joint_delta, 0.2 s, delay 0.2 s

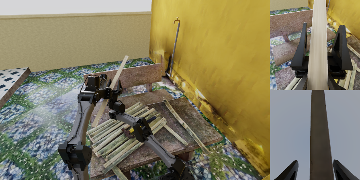R joints 34 158 147 85 27 118, 533 -4 432, 48 -25 84, 54 84 -6, 64. L joints -19 108 130 -52 16 0, 468 44 397, 70 -53 -48, -55 -83 13, 32. Camera -226 77 901, 78 -23 -59, -29 -96 0

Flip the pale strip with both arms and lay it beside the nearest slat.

R471490431500487473501 L499492489536497492468
